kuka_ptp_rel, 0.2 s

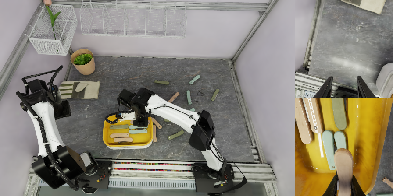R joints 61 124 117 -83 1 -28, 207 64 139, 2 2 -100, 100 -2 2, 23. L joints 32 73 69 -73 3 13, 215 427 192, 23 8 -97, 31 -95 0, 40. Camera -96 43 936, 48 -1 -88, 2 -100 2

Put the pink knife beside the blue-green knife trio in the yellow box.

R: PTP_REL {A1 -0.17, A2 1.74, A3 -2.02, A4 2.09, A5 -0.22, A6 0.15}
R: GRIP(3.5)
L: GRIP(39.6)
